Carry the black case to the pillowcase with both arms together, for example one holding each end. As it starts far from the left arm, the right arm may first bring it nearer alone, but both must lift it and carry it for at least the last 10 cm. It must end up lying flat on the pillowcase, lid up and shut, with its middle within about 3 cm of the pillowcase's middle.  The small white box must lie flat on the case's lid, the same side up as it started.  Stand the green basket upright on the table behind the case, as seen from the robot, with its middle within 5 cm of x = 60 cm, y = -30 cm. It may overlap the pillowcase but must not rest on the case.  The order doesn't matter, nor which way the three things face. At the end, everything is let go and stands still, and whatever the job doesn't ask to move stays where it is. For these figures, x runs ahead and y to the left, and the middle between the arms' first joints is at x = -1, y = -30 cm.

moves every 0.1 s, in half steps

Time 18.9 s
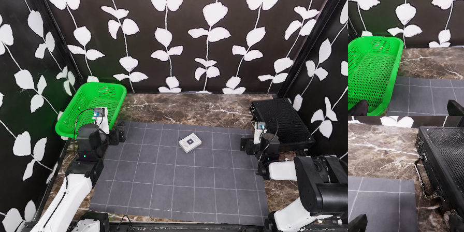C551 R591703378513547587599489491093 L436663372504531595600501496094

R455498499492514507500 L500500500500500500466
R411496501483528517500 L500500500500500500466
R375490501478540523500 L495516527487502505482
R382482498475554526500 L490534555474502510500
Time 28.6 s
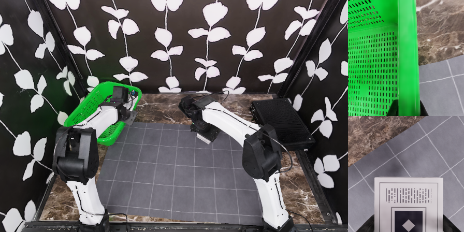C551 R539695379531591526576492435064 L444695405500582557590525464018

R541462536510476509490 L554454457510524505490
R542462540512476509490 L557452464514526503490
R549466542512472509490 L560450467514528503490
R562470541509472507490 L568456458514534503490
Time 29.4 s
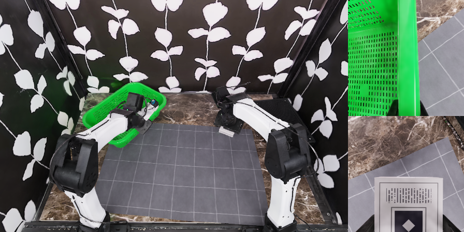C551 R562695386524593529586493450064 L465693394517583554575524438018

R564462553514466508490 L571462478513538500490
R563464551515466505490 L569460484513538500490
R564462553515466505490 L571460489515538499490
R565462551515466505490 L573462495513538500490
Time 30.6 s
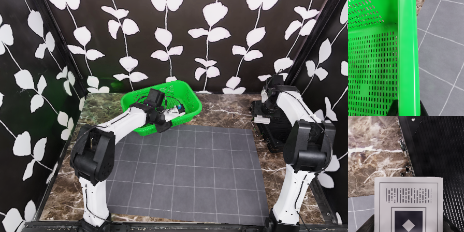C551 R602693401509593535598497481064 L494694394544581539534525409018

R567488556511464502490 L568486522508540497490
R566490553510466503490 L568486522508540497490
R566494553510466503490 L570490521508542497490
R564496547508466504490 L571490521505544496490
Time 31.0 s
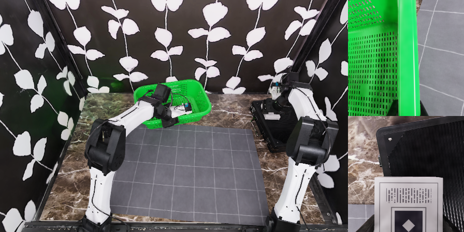C551 R617694409504593537600498494064 L504696400551581530516526405018

R553498540508470504490 L564488517505540496490
R541502536508472505490 L552496509503534497490
R526506531508476505490 L542500499501528497490
R515504529508480505490 L534498494501522497490
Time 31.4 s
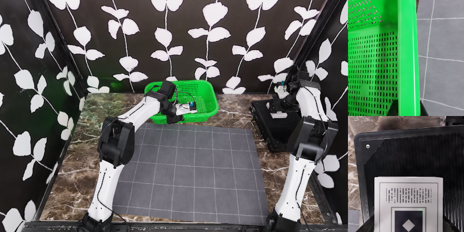C551 R625697412500593537600499504064 L510699405554581523504525403018

R503508526508484505490 L527502492501516496490
R496508525510488505490 L521500488501512496490
R494508525510492505490 L518500491501510496490
R496502525512494504490 L518500491501508496490
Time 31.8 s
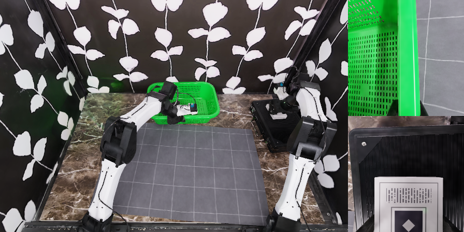C551 R626700413498593536600499507064 L511701405555581521500525403018

R497508527510494503490 L516504492501508496490
R496512525510494503490 L516508490499506496490
R497514527510494503490 L513514489497506497490
R497508527512496504490 L513514489497506497490
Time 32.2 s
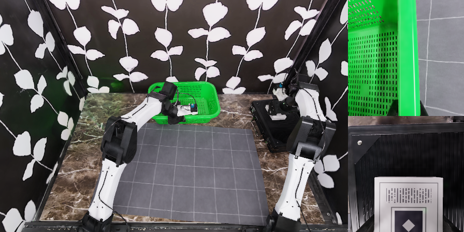C551 R626702413498593536600499508064 L512702405556580521500526403018

R494506525512496504490 L510516488497506497490
R494508524512496504490 L510518486495504498490
R494502524512496504490 L509516484495504498490
R494496524512496504490 L509516484493504498490
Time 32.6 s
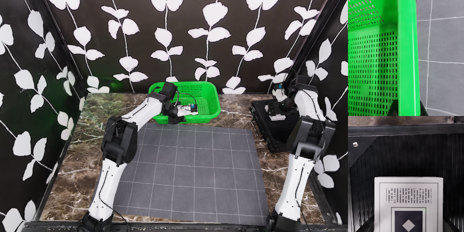C551 R626704414498593537600499508064 L512702406556580522499527404018

R494496519510496503490 L509516484493504498490
R494494517508496504490 L509514484493504498490
R494494517508496504490 L508514482493504498490
R494494517508496504490 L508514482493504498490
R494494517508496504490 L508514482493504498490
R495494517508496504490 L508514482493504498490
R495494517508496504490 L508514482493504498490
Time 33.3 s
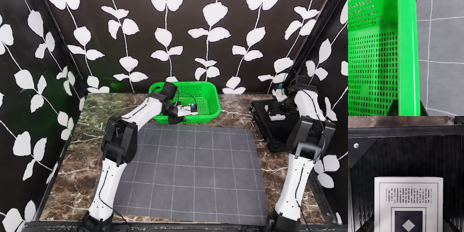C551 R626704414497593537600499508064 L512702406556580522499527404018

R497494516508496504490 L506514483493504498490
R497494514508496504490 L507514485493504498490
R497494514507498502490 L507514485493504498490
R497494514507498502490 L506514483493504498490
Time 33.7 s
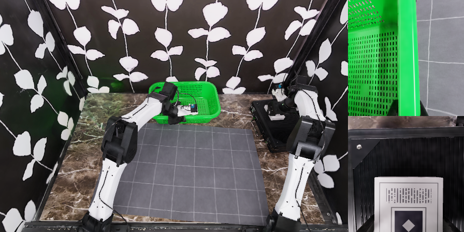C551 R626704415496592538600500509064 L512702406557579522499527404018

R498496513507498502490 L506514483493504498490
R500496513507498502490 L506514483493504498490
R498496513507498502490 L506512483493502498490
R498496513506498500490 L506514483493502498490
R498496511 L505512483493502498490
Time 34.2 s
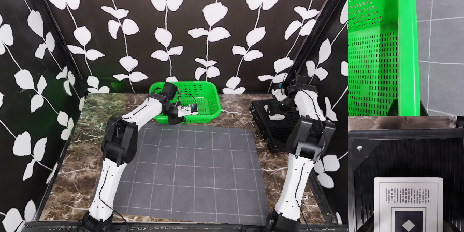C551 R626704415496592538600500509064 L512702406557579522499528404018

R500496511 L505512483492502501490
R502496510 L504510482492502501490
R502496510 L504510482492502501490
R500496511 L504510482492502501490
R500496511 L504510482492502501490
R500496511 L504510482492502501490
R502496510 L502510482492502501490
R502496510504498501514 L502510482492502501540
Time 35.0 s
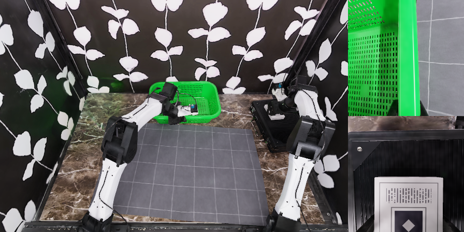C551 R626704415496592539600500509064 L513703406557579522499528404018

R501496508504498501514 L502510482492502501540
R499496509504498501511 L502510487494502502538
R499498509 L496502499499498503509
R498498507 L491496510503496503505
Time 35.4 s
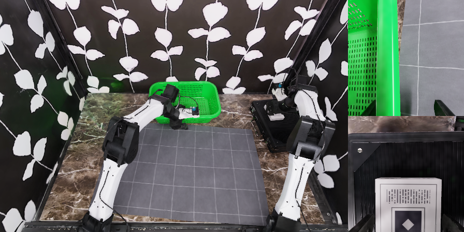C551 R626703415496592539600500509076 L514705402559579516496523403064

R498498507 L490494512503496503500
R500498506 L488494513503496503500
R499498504 L488494515505496502500
R499498504 L489492517505496502500
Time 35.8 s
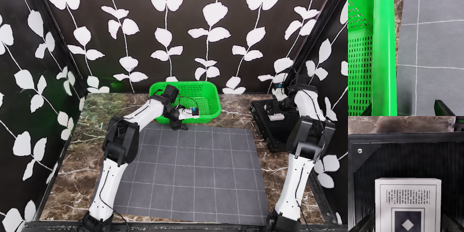C551 R626703416496592539600500509076 L514705402559580515496522402064

R498498505 L489490517507494502500
R499476496 L476456517507494502500
R501454485 L464420517507494502500
R499434475 L449388519507496502500
R501414468 L440358522511496500500
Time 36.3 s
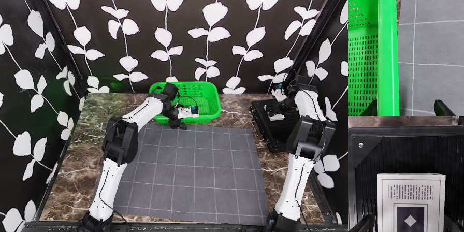C551 R625703414495593537600501510076 L512701401558581513495519402064

R502398470506500500500 L421362522513496500500
R502392471508500499500 L407380515513496500500
R499402475508500497500 L405396507511498502500
R479432471498500494500 L406402498511498502500
